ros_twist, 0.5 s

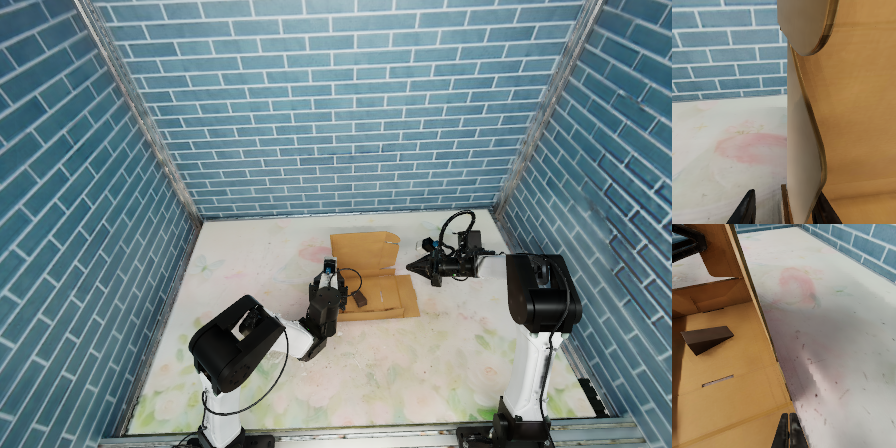R 445 -176 68, 30 88 -37, 95 -32 -1, 0. L 406 67 115, 98 -9 -18, -9 -100 0, 36. Camera -115 43 857, 69 0 -72, -3 -100 -3

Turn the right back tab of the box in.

right_twist: {linear: {x: 0.055, y: 0.021, z: -0.049}, angular: {x: 0.21, y: -0.05, z: 0.01}}
right_gripper: {position: 0.000}
left_twist: {linear: {x: 0.003, y: 0.007, z: -0.001}, angular: {x: -0.01, y: 0.01, z: -0.07}}
left_gripper: {position: 0.000}
